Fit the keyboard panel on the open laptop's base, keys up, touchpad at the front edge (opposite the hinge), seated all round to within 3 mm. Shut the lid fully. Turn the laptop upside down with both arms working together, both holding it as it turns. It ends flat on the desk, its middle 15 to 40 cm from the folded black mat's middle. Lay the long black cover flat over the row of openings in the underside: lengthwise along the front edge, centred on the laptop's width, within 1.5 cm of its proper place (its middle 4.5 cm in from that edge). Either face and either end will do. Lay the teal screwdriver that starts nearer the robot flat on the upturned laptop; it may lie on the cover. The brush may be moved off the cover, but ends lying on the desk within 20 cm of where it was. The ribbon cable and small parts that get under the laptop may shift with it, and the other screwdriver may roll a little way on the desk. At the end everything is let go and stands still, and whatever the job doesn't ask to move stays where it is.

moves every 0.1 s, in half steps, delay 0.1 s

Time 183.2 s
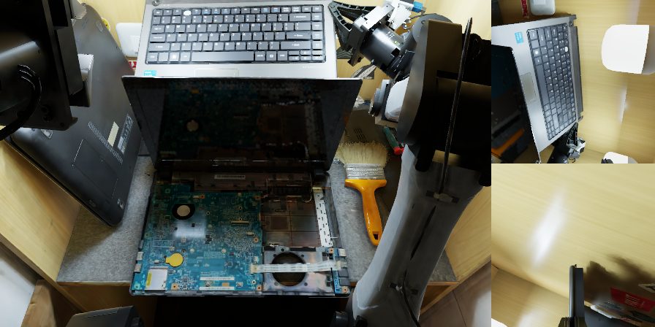C550 R541573408434476571508591540005 L467544329509535593504406534038

R519436513473486513495 L499510503
R516426503466488518495 L501510502
R510414492468488519495 L501510502
R504442469474488515495 L501510502
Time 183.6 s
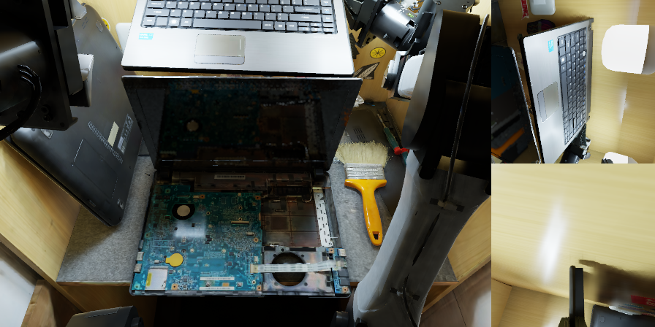C550 R544566411433483573497598521005 L467544329509535593504406534038

R501474453479490511495 L501510502
R500510445479490511495 L501510502
R498536444473490513495 L499510503
R494536432480490503495 L501510502
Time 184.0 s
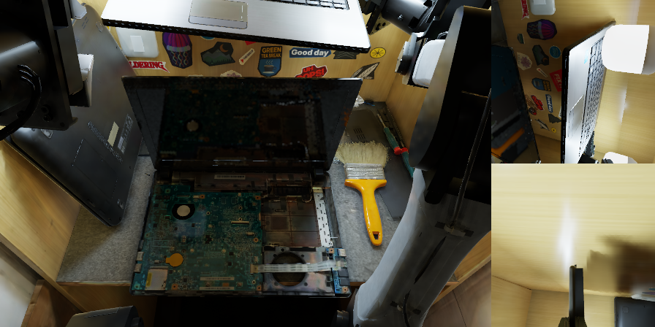C550 R544560404434485573490599510005 L467544329509535593504406534038

R489524417491492492495 L501510502
R484506404504492482495 L501510502
R484500429508490480495 L501510502
R483508432505490484495 L501510502
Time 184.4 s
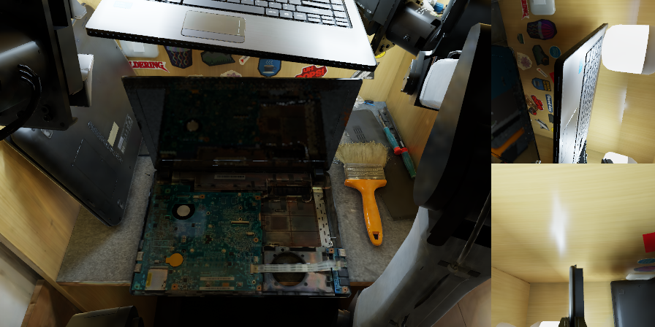C550 R543561393434490574490599504005 L467544329509535593504406534038

R484520427499490485495 L501510502
R483526413497490486495 L501510502
R485514431504488486495 L501508502
R480512429504488486495 L501508502
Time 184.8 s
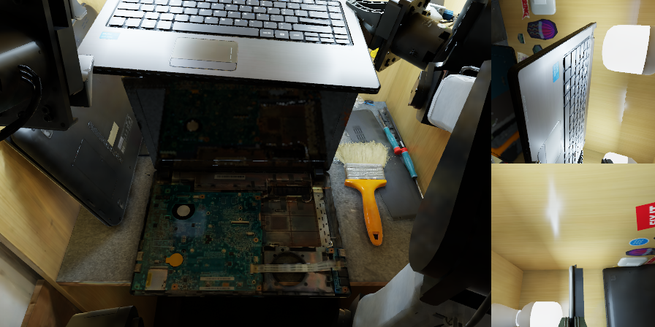C550 R541561381434494575495600504005 L467544329509535593503406535038

R479522425499488490495 L501508502
R478524410499488490495 L501508502
R481516432501486491495 L501508502
R479520431499484492495 L501508502
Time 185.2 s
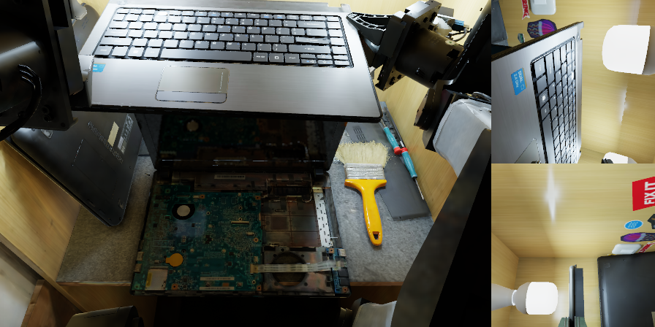C550 R538561370434496575500600505005 L467544329509535593503406535038

R479528427496484495495 L501508502
R477530413496486495495 L501508502
R478522436499484496495 L501508502
R476524434499482496495 L501508502
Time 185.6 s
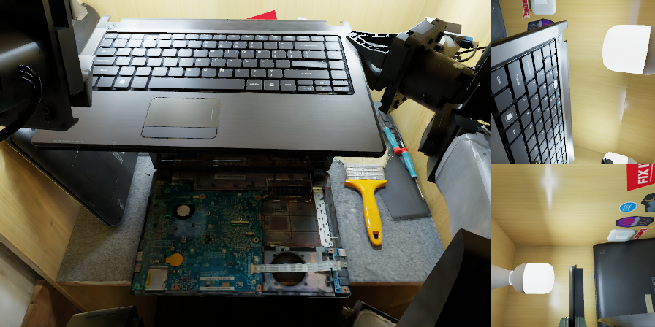C550 R537562360434498575502600504005 L468544329509535593503406535038

R478536429494482500495 L499506503
R477542415492484503495 L498504501
R478530436496482501495
R476542443494482502495
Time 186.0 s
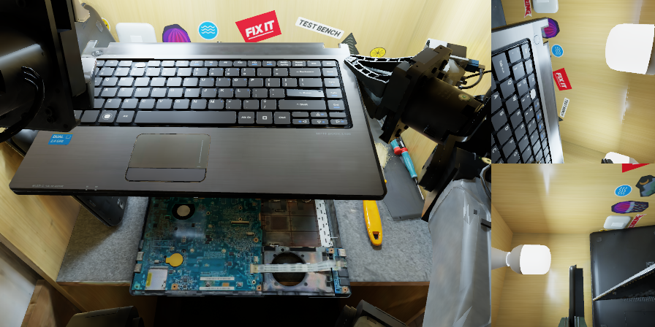C550 R534563347434499575504600505005 L468545330509536593503407536038

R478562442491482503495
R480572435492484503495
R487572456497486497495
R495574479498490494495
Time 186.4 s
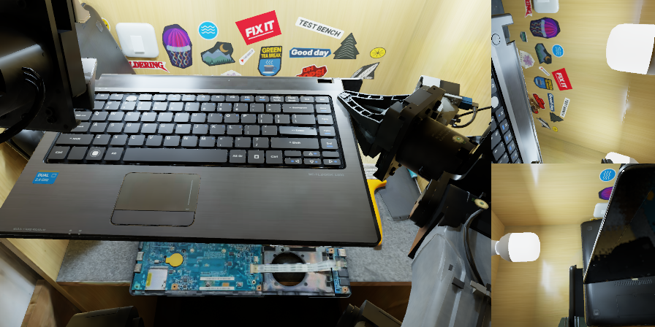C550 R532571339434502575502600499005 L468545330509536593503407536038

R503576495501492491495
R507580502502496493495
R507588508500494494495
R504592513496492495495
